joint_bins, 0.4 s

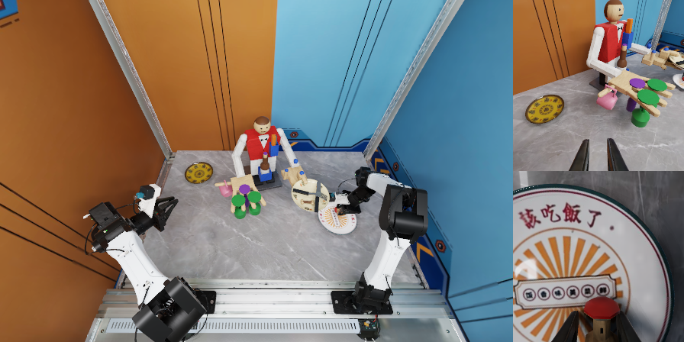R joints -11 117 80 -55 -19 -99, 364 -321 22, 1 33 -94, 100 -4 0, 33. L joints 48 59 54 -57 74 61, 250 339 286, 80 -55 -24, -57 -82 -1, 17. Camera -123 55 885, 64 1 -77, 0 -100 -1

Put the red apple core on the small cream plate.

128 128 128 128 128 128 89 128 128 128 128 128 128 43
